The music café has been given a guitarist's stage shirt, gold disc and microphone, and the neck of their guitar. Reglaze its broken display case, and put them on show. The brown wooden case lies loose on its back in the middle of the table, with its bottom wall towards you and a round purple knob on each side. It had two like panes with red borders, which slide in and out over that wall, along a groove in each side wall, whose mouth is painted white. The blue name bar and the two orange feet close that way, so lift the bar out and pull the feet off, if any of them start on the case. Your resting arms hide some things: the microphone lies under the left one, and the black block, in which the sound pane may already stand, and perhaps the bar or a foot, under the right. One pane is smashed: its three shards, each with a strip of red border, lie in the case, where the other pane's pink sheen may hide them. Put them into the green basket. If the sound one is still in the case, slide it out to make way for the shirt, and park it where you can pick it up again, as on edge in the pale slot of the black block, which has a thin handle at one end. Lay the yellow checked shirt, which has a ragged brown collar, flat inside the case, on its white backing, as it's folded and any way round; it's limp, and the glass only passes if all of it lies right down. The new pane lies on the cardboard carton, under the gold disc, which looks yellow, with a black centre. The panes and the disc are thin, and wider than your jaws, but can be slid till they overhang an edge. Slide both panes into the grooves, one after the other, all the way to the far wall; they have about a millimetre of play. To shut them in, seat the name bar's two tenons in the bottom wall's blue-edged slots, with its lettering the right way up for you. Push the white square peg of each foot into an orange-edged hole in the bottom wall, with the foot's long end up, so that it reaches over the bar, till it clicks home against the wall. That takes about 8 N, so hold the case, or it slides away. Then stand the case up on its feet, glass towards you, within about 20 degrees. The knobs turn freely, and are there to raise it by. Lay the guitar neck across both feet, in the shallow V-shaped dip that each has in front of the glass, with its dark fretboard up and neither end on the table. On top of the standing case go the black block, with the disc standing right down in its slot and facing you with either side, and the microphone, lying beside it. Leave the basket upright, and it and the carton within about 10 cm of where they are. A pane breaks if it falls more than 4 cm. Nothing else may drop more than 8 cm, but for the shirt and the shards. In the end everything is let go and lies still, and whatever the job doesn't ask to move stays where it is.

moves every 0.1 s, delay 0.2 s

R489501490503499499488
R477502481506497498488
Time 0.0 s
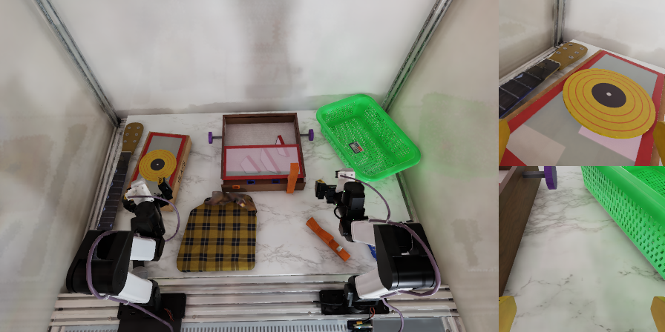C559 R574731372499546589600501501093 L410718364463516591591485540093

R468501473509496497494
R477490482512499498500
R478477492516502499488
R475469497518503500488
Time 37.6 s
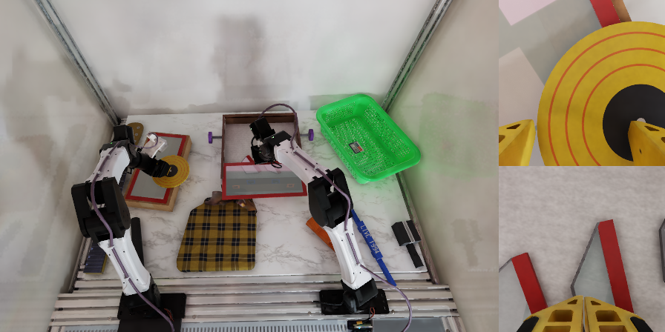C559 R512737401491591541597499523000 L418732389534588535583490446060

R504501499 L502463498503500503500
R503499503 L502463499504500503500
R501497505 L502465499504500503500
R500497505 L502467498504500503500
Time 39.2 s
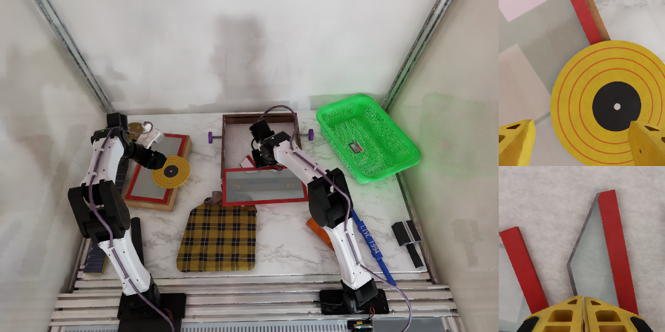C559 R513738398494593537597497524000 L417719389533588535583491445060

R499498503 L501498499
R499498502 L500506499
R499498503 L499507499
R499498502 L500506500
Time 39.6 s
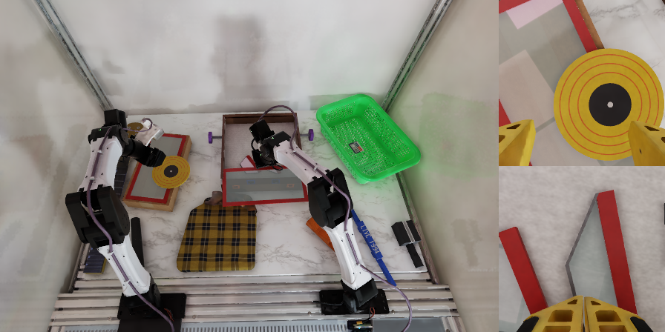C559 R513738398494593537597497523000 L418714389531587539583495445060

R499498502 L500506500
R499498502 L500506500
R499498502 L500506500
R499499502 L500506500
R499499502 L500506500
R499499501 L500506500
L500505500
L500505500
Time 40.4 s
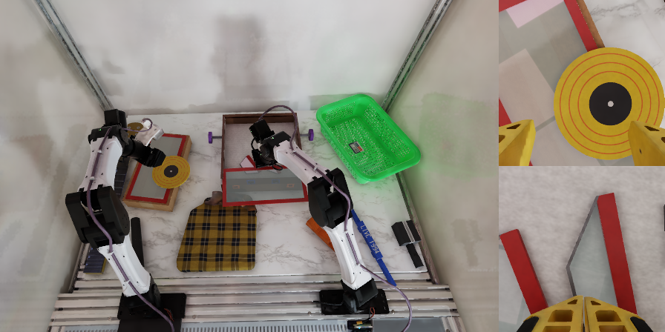C559 R513738398493592538597497523000 L418714389531587538583495445060

L500503500
hold
hold
hold
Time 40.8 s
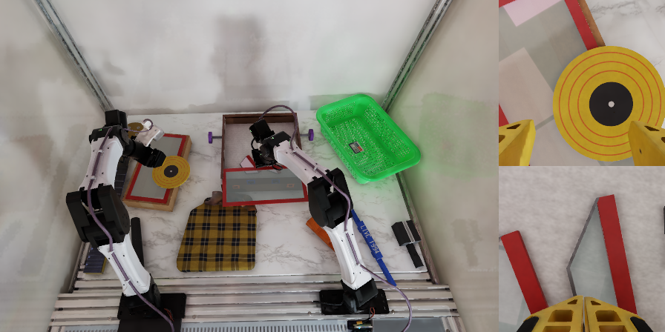C559 R513738398493592538597497523000 L418715389531587537583494445060

R500489504
R500478508
R500460508502501502500
R501457503503501502500
R499468495500506503514
R495467494500511505506
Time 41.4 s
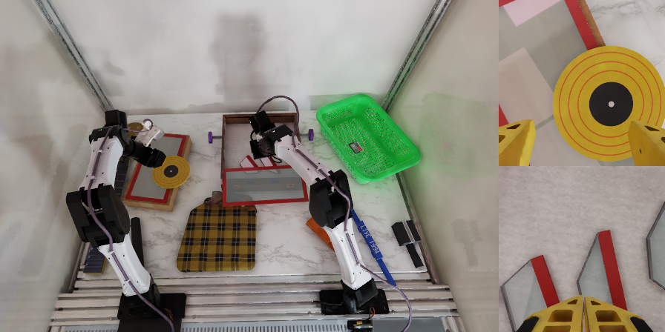C559 R510725403489588546597500523000 L418715389531587537583494445060

R489462496506515510505
R484467493509517513500
R482478484509518514500
R480477485512519517500
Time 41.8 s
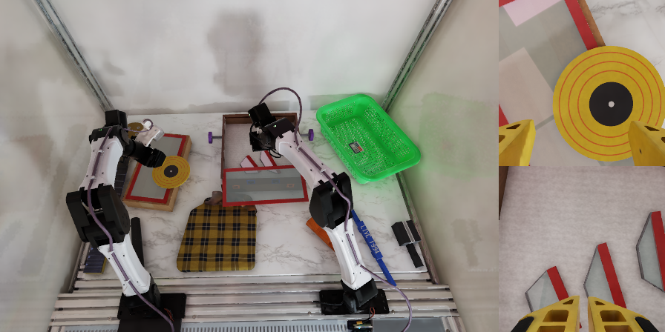C559 R509717403489586550599506512005 L418715389531587537583494445060

R482474486515520519505
R484471487518521520505
R486471486519521521506
R487471485520521521500
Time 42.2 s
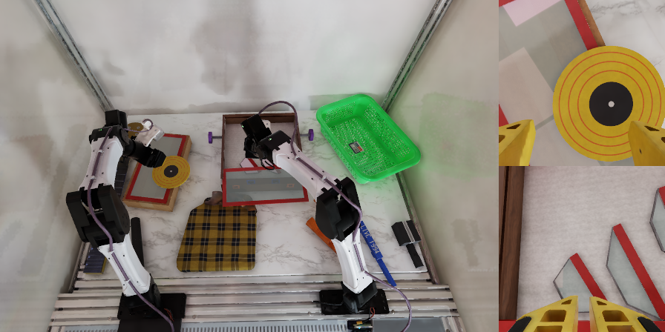C559 R504715395487581557599516499008 L418715389531587537583494445060

R489473482520521522505
R492475480520521522500
R496478479521520522505
R499479478521520523500
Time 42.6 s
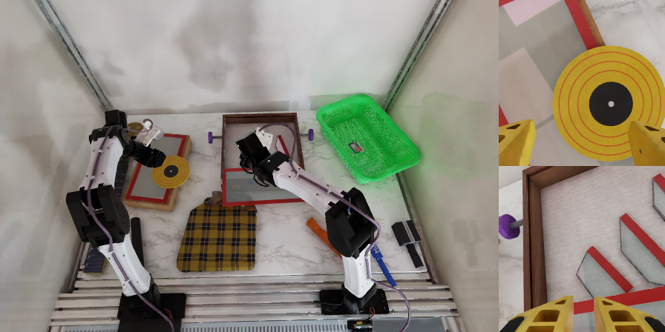C559 R500711386486570570594532486014 L418715389531587537583494445060

R502481478521520523505
R504482478521520524500
R507484479521519524505
R510486479520519524500
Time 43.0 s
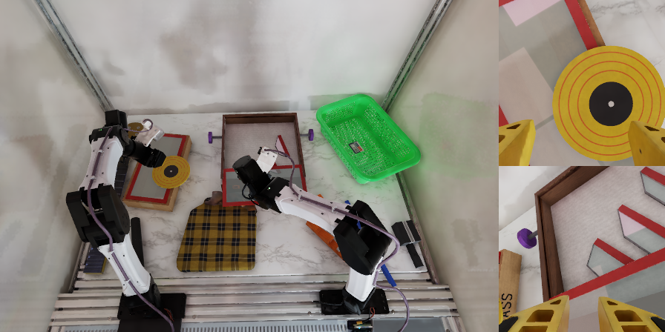C559 R500710376488555582584550479020 L418715389531587537583494445060

R513488480520519525500
R514490480519519525500
R517492480519518526506
R519494480518518526506
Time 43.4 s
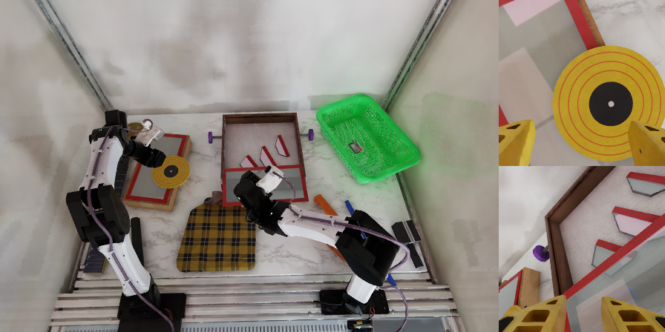C559 R502711367492540591570568476023 L418715389531587537583494445060

R521495481517518527506
R522496482517517527500
R523499483516517528500
R525505483514516527500
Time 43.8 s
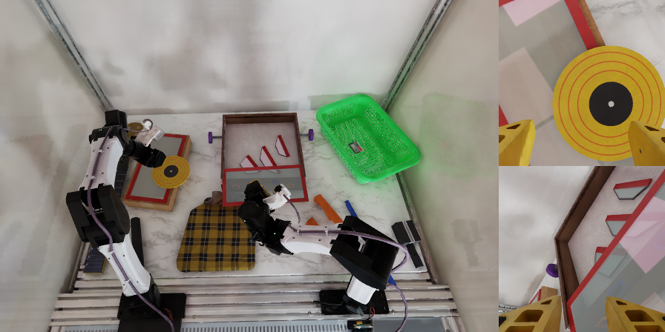C559 R507713360499525597551583479031 L418715389531587537583494445060

R525512484513516526506
R526518484511515524506
R526520485511514524506
R526518485511513525500
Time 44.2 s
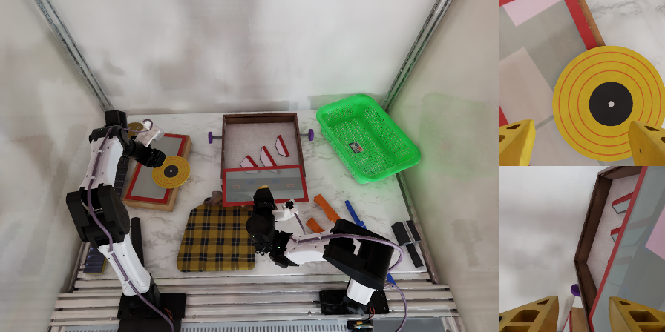C559 R513714354508512599525596486035 L418715389531587537583494445060

R520523489508510519500
R514527492505506513500
R509526495503504507500
R507525495501502502500
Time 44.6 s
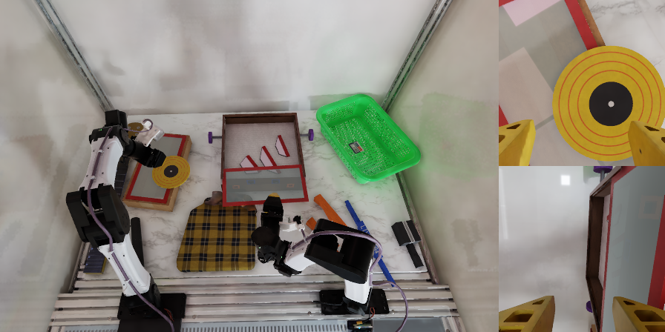C559 R520720351518506598501600494039 L418715389531587537583494445060

R504522496
R504521496499500498500
R503521497498500496500
R503521497497500495500
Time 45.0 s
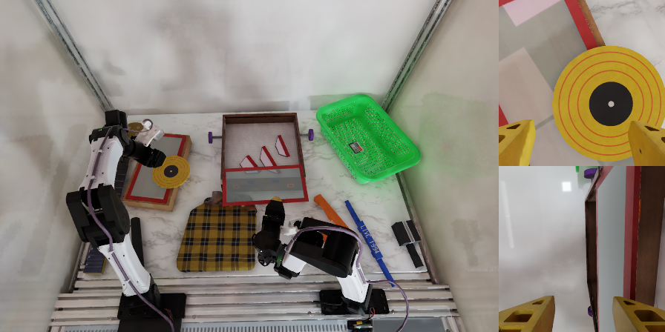C559 R521724350520504598497600496039 L418715389531587537583494445060

R503522497497500495500
R503522497497499495500
R503523497497499494500
R502519497497499495500
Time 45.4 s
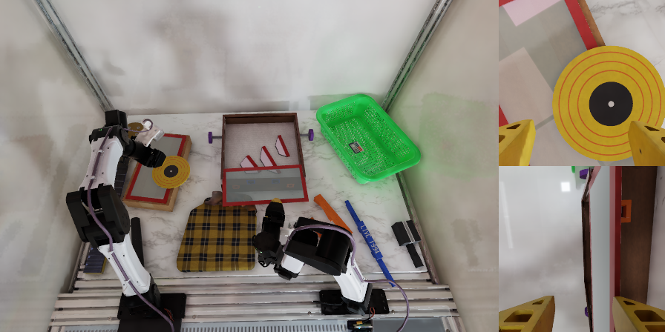C559 R521727350520505598497600496039 L418715389531587537583494445060

R502516497498499495500
R502513497498499495500
R502513497498499495500
R502513497497499494500
